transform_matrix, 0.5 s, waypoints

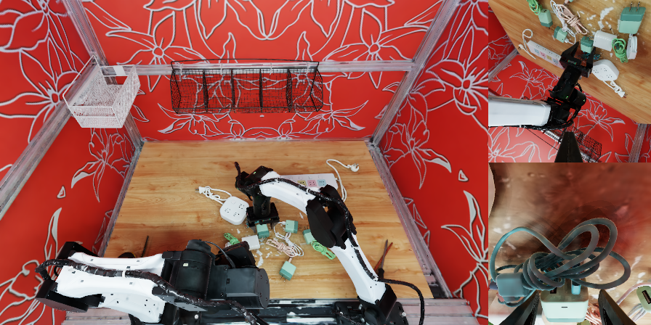R 280 2 25, -22 -7 -97, 18 -98 3, 61. L 100 71 284, 69 -32 -65, -8 86 -51, 0. Camera -134 63 880, 65 1 -76, -1 -100 -1
right matrix: 0.959 0.185 -0.217 0.280 0.174 -0.982 -0.067 0.002 -0.225 0.026 -0.974 0.025; gripper: 0.061
left matrix: -0.715 -0.080 0.695 0.100 -0.404 0.858 -0.317 0.071 -0.571 -0.507 -0.646 0.284; gripper: 0.000

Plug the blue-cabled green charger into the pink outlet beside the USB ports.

right matrix: 0.953 0.193 -0.232 0.278 0.180 -0.981 -0.076 0.003 -0.242 0.031 -0.970 0.022; gripper: 0.060
